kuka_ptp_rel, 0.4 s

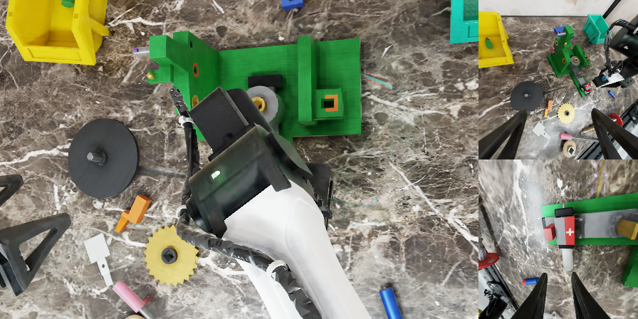R joints 38 118 94 -73 -9 -48, 268 -62 63, -20 5 -98, 98 -7 -20, 35. L joints -7 64 57 -45 25 5, 284 205 206, 52 -48 -71, -42 -87 28, 94. Camera 299 -189 692, 7 32 -95, 3 -95 -32

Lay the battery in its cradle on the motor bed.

R: PTP_REL {A1 0.91, A2 -15.33, A3 -18.29, A4 9.06, A5 2.29, A6 14.96}
R: GRIP(36.0)
